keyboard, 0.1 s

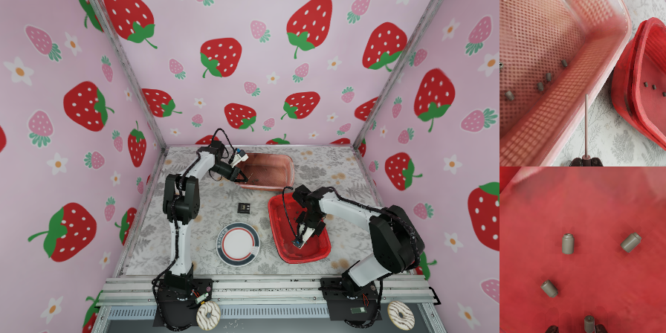R 236 837 320, -2 99 -14, -78 7 62, 22. L -22 758 543, 80 59 -6, 41 -62 -67, 4. Camera 878, 0 77 63, 100 0 0

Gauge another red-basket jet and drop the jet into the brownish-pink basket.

R> f1 L> x4
